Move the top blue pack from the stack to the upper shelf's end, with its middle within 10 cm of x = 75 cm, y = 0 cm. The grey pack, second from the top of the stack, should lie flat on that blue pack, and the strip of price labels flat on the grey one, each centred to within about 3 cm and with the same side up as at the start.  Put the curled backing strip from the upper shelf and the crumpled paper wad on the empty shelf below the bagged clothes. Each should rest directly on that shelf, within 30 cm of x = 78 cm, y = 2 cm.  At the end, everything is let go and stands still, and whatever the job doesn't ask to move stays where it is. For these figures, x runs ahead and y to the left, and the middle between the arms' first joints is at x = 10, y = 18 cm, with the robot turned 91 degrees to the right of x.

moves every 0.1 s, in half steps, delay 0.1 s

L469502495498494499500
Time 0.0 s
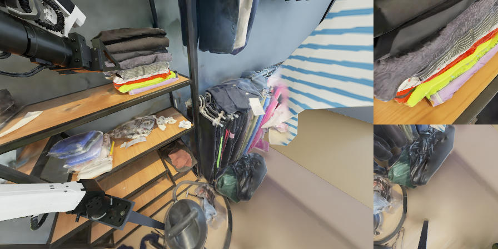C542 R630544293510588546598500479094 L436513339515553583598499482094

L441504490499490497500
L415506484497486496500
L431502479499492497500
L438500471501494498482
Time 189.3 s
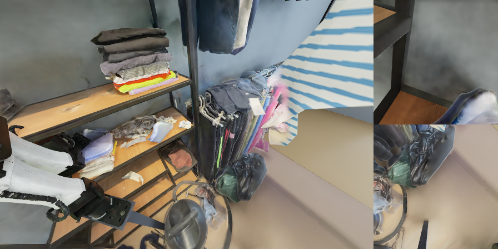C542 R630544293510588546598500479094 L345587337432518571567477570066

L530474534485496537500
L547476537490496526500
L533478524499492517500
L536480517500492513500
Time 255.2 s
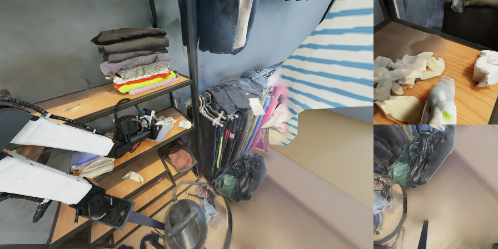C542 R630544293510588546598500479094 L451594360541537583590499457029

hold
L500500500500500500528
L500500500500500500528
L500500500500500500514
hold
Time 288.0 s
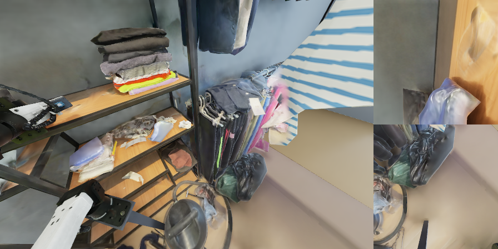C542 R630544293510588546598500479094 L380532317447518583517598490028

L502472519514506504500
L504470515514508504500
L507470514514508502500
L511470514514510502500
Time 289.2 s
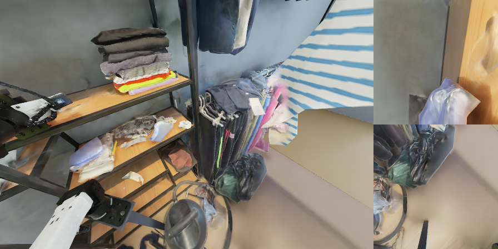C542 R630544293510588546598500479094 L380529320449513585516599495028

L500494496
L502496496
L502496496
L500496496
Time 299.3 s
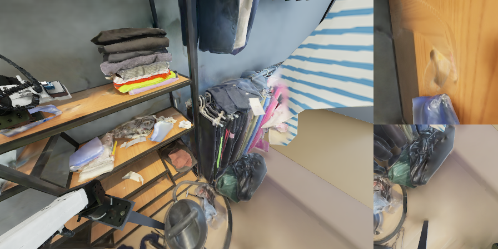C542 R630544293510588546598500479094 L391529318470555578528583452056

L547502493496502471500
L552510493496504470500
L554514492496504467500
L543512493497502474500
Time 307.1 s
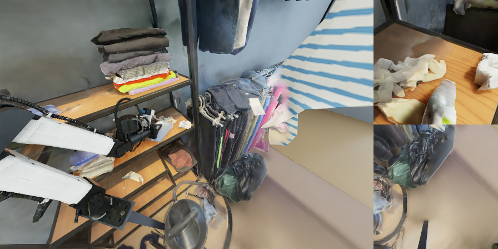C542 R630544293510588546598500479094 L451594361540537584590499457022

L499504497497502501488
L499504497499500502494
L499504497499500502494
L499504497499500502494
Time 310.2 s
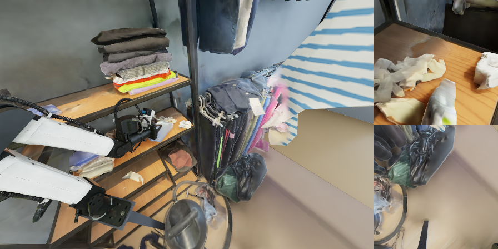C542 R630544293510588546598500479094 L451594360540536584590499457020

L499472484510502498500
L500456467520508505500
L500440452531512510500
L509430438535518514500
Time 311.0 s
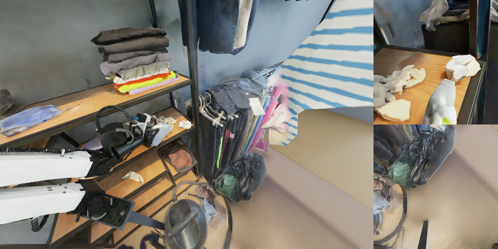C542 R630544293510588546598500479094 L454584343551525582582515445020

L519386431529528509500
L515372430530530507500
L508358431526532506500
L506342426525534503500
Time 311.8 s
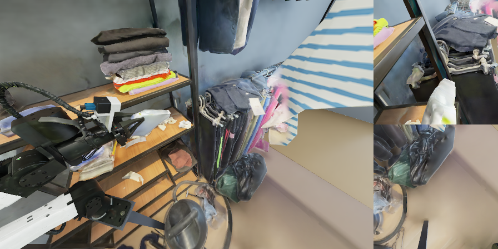C542 R630544293510588546598500479094 L455547321571509569564533430020

L472352414515524511500
L468350417516520514500
L464364439516510523500
L462384463512500530500
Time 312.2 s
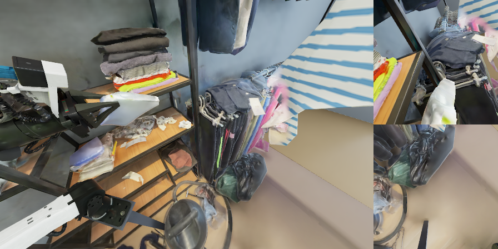C542 R630544293510588546598500479094 L450524311577508564556541428020

L457418489508490539500
L450442503507482543500
L442464511504478544500
L440478510501478545500
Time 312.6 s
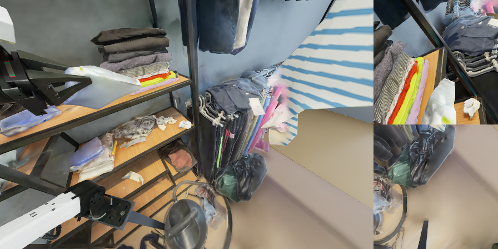C542 R630544293510588546598500479094 L443511312567520572554553435020

L438486506502476543500
L437490502502478543500
L433494502507474543500
L424492507511468543500
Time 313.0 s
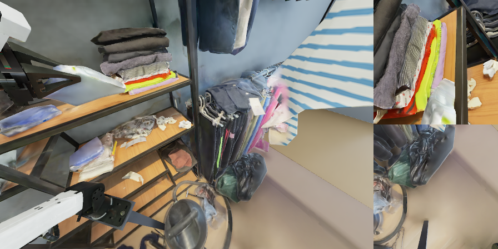C542 R630544293510588546598500479094 L432511317549535580552562441020

L423490508516468541500
L414482513521464541500
L414476513527462541500
L420476511529466542500
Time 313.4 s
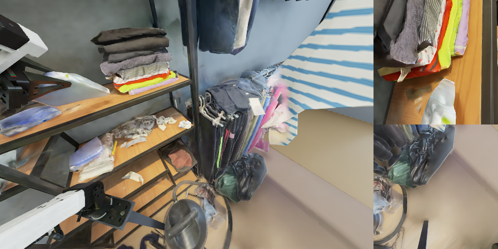C542 R630544293510588546598500479094 L420514320526542587549572451020

L419476509531466543500
L411466511535462543500
L413458510539462545500
L418456510540464547500
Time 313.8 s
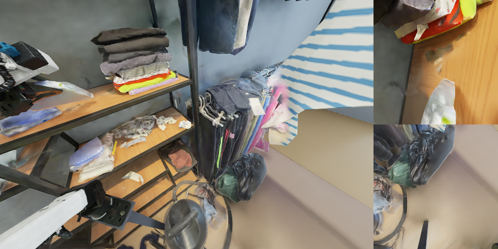C542 R630544293510588546598500479094 L407518321502541591543582463020

L416452505540462547500
L411450502542458548500
L410448498540458547500
L420450496535462543500
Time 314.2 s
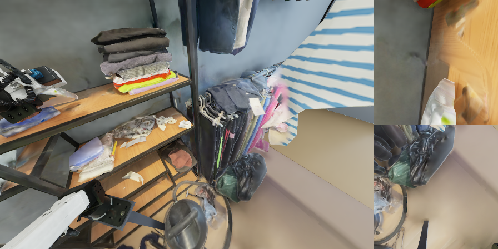C542 R630544293510588546598500479094 L396522323480531593533591476020

L430448494531466539500
L453444491528476531500
L461446489526478525500
L465448486524480524500
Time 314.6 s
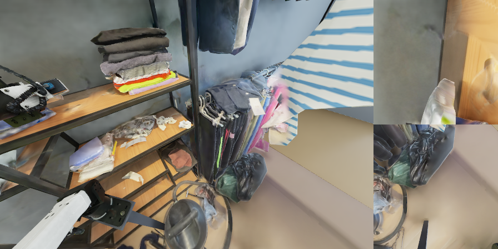C542 R630544293510588546598500479094 L387524324464523590523596485020

L466450484525480523500
L468450483523482522500
L473450483523484522500
L476450485521484521500
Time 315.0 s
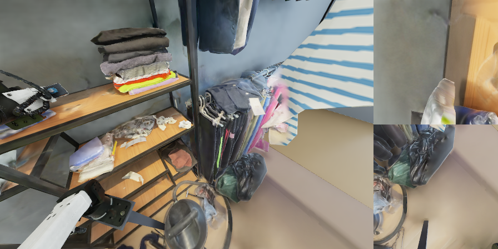C542 R630544293510588546598500479094 L382525323457519588519598488020

L478450485521486521500
L478450485522486519500
L484448486521488516500
L487446485519490516500
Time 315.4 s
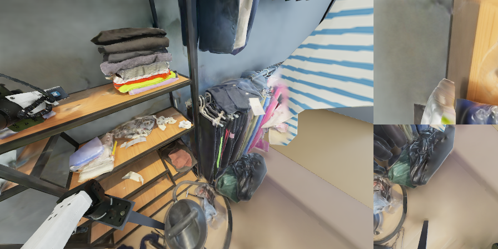C542 R630544293510588546598500479094 L380526323452516586516598490020

L492446485520492514500
L495446487520494514500
L497446488520494514500
L497444488518494513500
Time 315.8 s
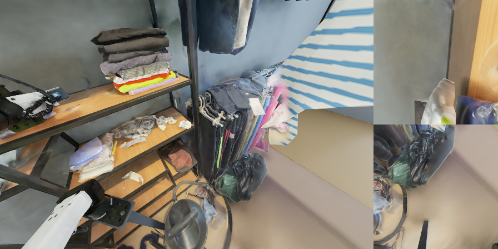C542 R630544293510588546598500479094 L379526323451515586515599491020

L499448488516496512500
L499458493514498509500
L501466494510500507500
L503474495506500505500
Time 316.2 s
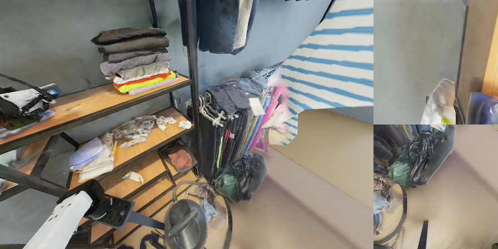C542 R630544293510588546598500479094 L378522322448509585512599496020

L504482495
L507486499
L505492498
L504498500
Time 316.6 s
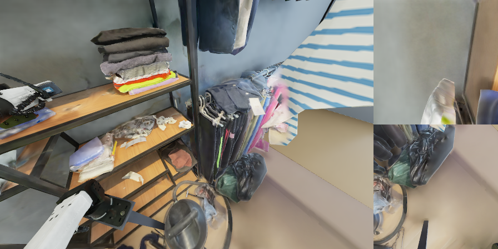C542 R630544293510588546598500479094 L378519321447506585509600499020

L504502502
L502504501
L502504501
L502504501
L502504501
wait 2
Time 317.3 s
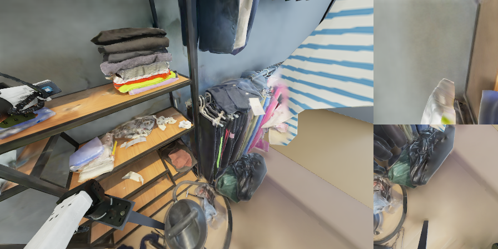C542 R630544293510588546598500479094 L378519321448505585509600499020

hold
hold
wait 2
L484514501497494501500
L470522504495488502500
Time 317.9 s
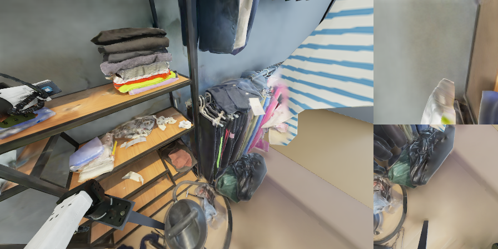C542 R630544293510588546598500479094 L378519321448505585509600499020

L471524506496488500500
L473534511496490500500
L472544513494490499500
L470548512494488499500
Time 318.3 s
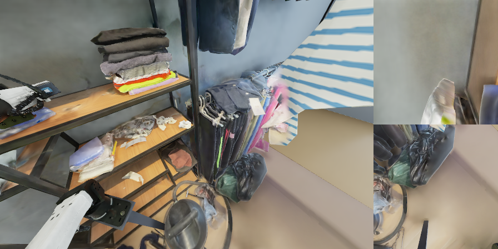C542 R630544293510588546598500479094 L376520321445505583508600499020

L472538507496488500500
L478530505499490502500
L480526504499492502500
L481530502499492502500
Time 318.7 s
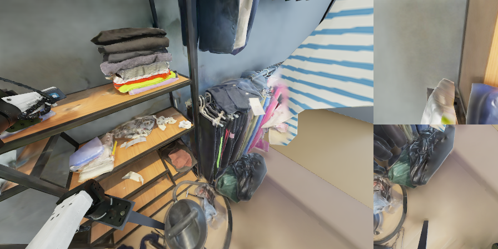C542 R630544293510588546598500479094 L374524322444508582508600497020

L481528502499492502500
L485528504499492502500
L485528504500494500500
L488524503500494500500
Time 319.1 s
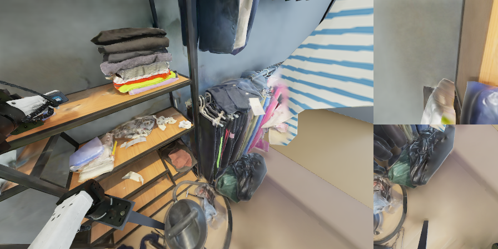C542 R630544293510588546598500479094 L373526321442507581508600497020

L488520503
L489516504
L489516506
L489516506
L489516506
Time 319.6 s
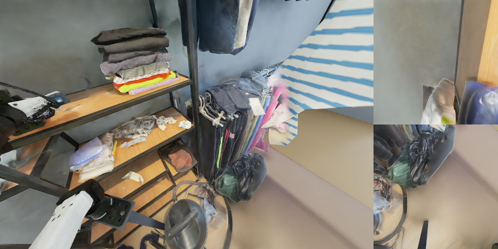C542 R630544293510588546598500479094 L373527321442507581507600497020

L489516504
L493508501
L496504500
hold
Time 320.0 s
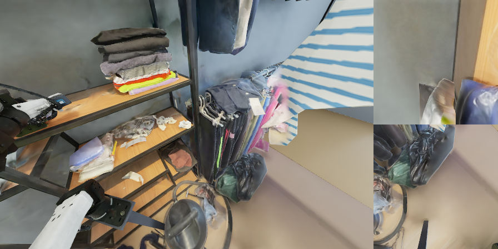C542 R630544293510588546598500479094 L372529322441507580507600497020

hold
hold
hold
L498496504486500491514
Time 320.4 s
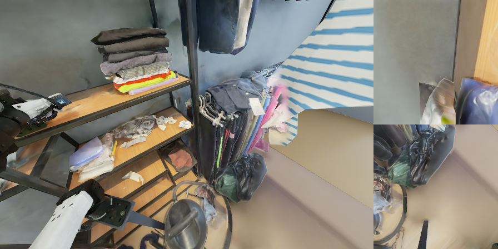C542 R630544293510588546598500479094 L372529322440507580507600497020

L497492505473500483510
L498488504459500474513
L501494498452502471506
L509512491449502467512
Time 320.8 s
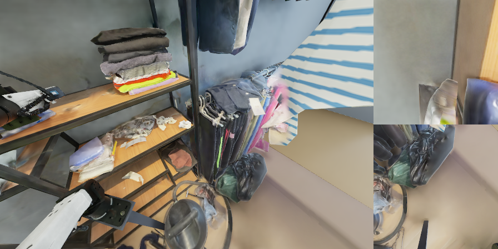C542 R630544293510588546598500479094 L370525323440515579512599491033

L514528484445504466508
L526534472453504469508
L535536459460504472500
L544526448470504479513
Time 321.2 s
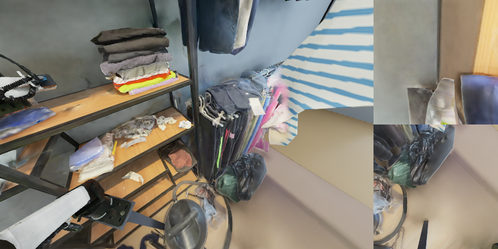C542 R630544293510588546598500479094 L370522324444538573524593471047

L546508444478504485511
L542502453484504488506
L536504461486502491500
L533508467488502492500
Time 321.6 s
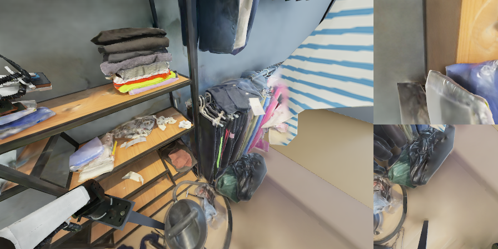C542 R630544293510588546598500479094 L373521319445545571528590465059

L531510471488502492500
L528506469491500491500
L523504469493498492500
L519506474493498490500
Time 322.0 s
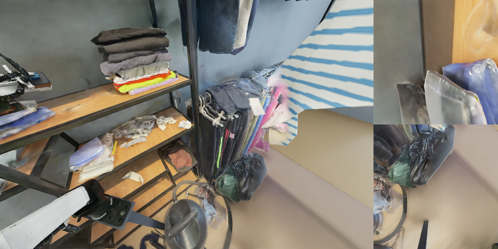C542 R630544293510588546598500479094 L376521317447546571527589463059

L515510476493498490500
L514510480493498490500
L514510480493498492500
L513510482493498492500
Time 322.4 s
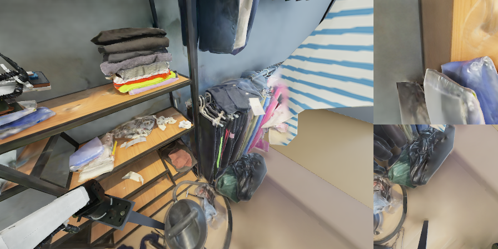C542 R630544293510588546598500479094 L377520316447547571528589463059

L512510484494500493500
L508514488494500493500
L505512494495500496500
L504506497
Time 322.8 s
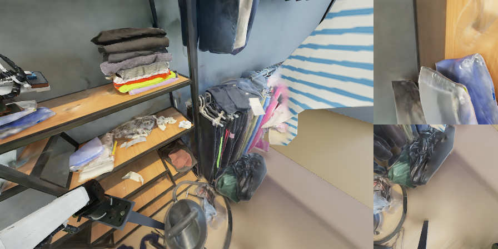C542 R630544293510588546598500479094 L378521314447549569530587461059

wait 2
L502496501
L502496501
hold
L529508505507508490500
L558520509513516477500
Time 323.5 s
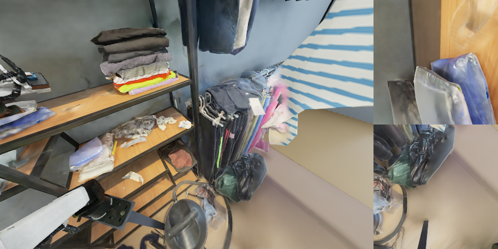C542 R630544293510588546598500479094 L379522314448550569531586460059

L556522508510516478500
L560538508507516470500
L564550514504518462500
L579556515505524456500
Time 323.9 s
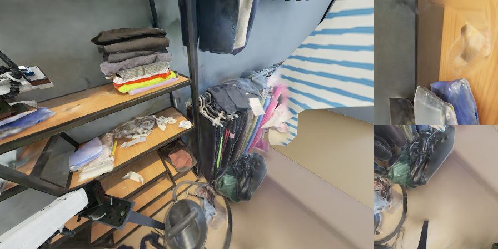C542 R630544293510588546598500479094 L389521315461548579535587465059

L582552509506524454500
L584548508505524452500
L583548508501522450500
L581550507497520450500
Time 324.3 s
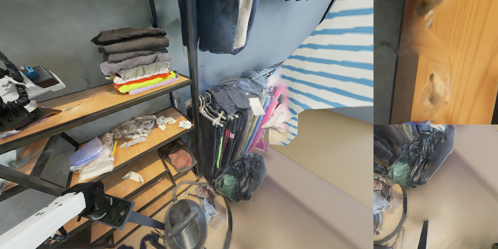C542 R630544293510588546598500479094 L403526315486549586546580462059

L580550504497518450500
L575550500494514451500
L571548500494510451500
L562550500492502450500
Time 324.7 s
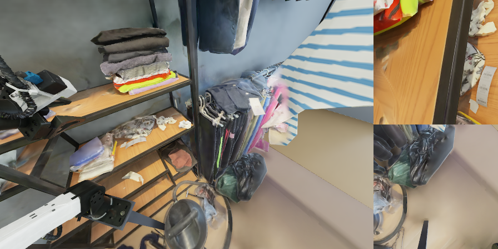C542 R630544293510588546598500479094 L418534313515552584555566449059

L559554501493498448500
L539538507496492461500
L528544515495484463500
L523554522495476464500
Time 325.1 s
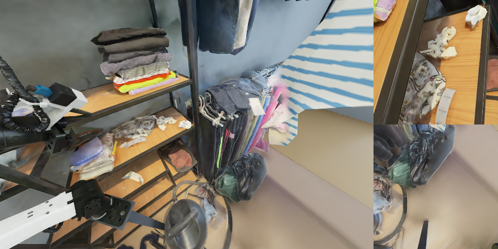C542 R630544293510588546598500479094 L427543310532553579564549441059

L524558520495480469500
L522564524496474471500
L511564534498464471500
L507564536498464475500
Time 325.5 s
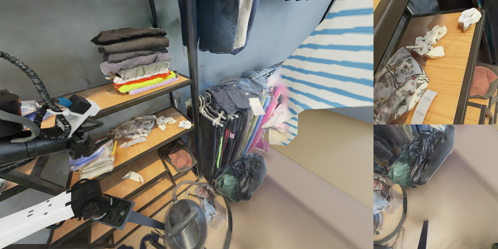C542 R630544293510588546598500479094 L431553311533554578574537443059

L499566539502458477500
L496564542504454478500
L496558538507458481500
L489560537508456484500
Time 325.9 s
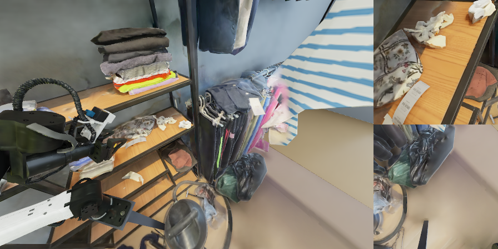C542 R630544293510588546598500479094 L431566315524554580585528455059

L485564537508452482500
L486556531509458486500
L479562530509456486500
L475568530510452487500
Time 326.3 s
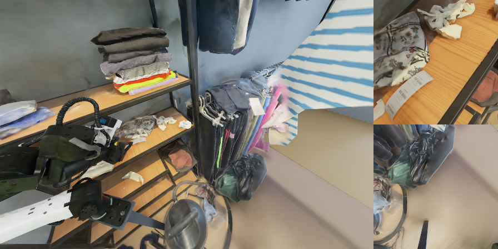C542 R630544293510588546598500479094 L429575319512553584594522473059

L477558525509460491500
L468554521509458491500
L466542522510456487500
L466542517509460491500
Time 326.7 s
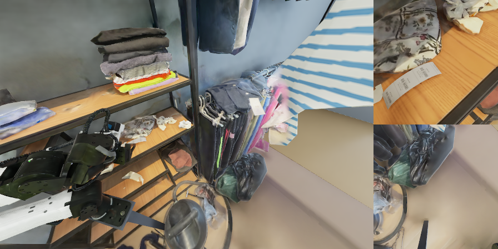C542 R630544293510588546598500479094 L426583321501552585598518488059

L464536516508458493500
L462526515508454493500
L459522516511450492500
L456520515510448493500
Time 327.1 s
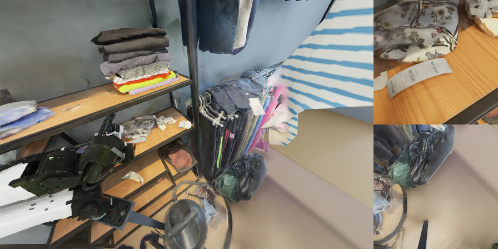C542 R630544293510588546598500479094 L423588323490551585599511505059

L464510512511460494500
L464500510513462495500
L469490510514464493500
L468490512513464495500
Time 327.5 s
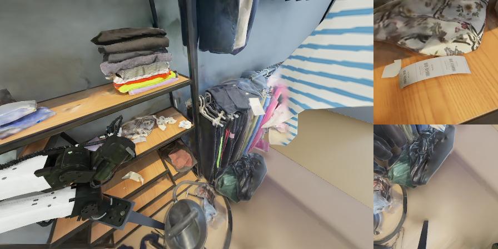C542 R630544293510588546598500479094 L419592324475552582596506526059

L466488511512464497500
L464488510512464499500
L464488507511464501500
L468490503508472506500
